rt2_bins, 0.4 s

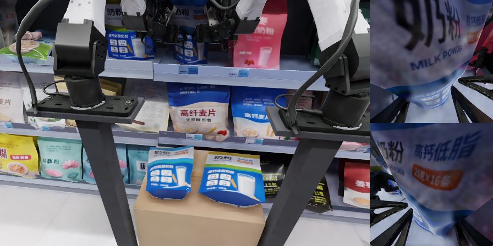R 536 39 107, 74 59 -31, 60 -80 -9, 71. L 535 135 101, 73 -61 -31, -60 -79 13, 70. Camera -362 3 282, 83 9 -56, 12 -99 1

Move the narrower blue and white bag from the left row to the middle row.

0 132 96 122 120 134 85 25 128 168 130 135 126 150 25
